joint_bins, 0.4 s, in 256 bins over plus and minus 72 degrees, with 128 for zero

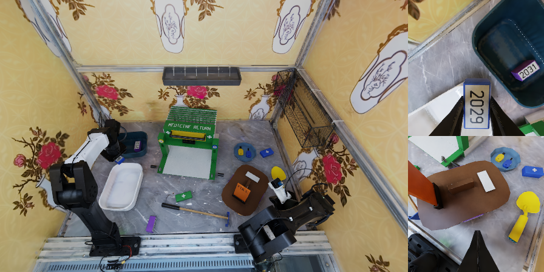R joints -67 62 41 -76 -41 -101, 149 -375 121, 57 34 -75, 52 -86 1, 0. L joints 4 105 85 -58 -15 -49, 384 376 121, 18 27 -95, 82 -57 -1, 39. Camera -130 -64 895, 64 -2 -77, -2 -100 1

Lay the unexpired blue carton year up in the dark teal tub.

128 128 128 128 128 128 0 134 159 165 127 140 168 100
